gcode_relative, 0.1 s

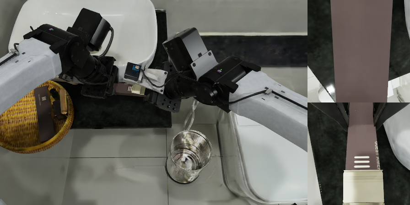R 323 2 179, 33 57 -75, 94 -21 26, 40. L 358 100 142, 21 -31 -93, 94 -21 28, 27. Camera 0 -2 701, 49 -1 -87, 0 -100 1

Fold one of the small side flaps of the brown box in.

T1 G91 G1 X0.0 Y0.0 Z0.0 A0.0 B0.0 C0.0 S40.7
T2 G91 G1 X0.0 Y0.0 Z0.0 A0.0 B0.0 C0.0 S24.6
